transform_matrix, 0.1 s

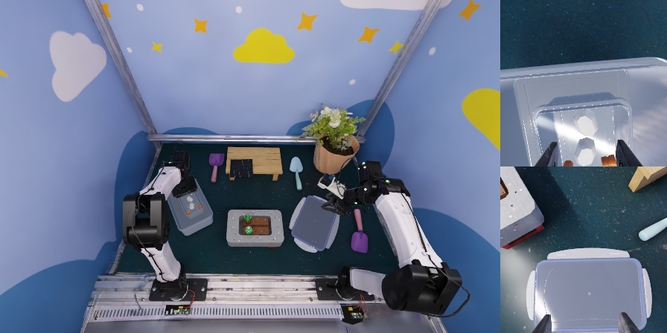R 259 -242 204, 30 48 -82, 85 -52 0, 47. L 375 332 76, 22 10 -97, 42 -91 0, 42. Camera -121 65 880, 63 -2 -78, -1 -100 2
right matrix: 0.429 0.852 0.300 0.259 0.703 -0.523 0.482 -0.242 0.568 0.004 -0.823 0.204; gripper: 0.047
left matrix: 0.879 0.422 0.220 0.375 0.411 -0.906 0.099 0.332 0.241 0.004 -0.971 0.076; gripper: 0.042

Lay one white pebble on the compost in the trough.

right matrix: 0.429 0.852 0.299 0.259 0.703 -0.523 0.482 -0.242 0.567 0.003 -0.823 0.204
left matrix: 0.882 0.420 0.216 0.374 0.408 -0.908 0.097 0.331 0.237 0.003 -0.972 0.074; gripper: 0.041
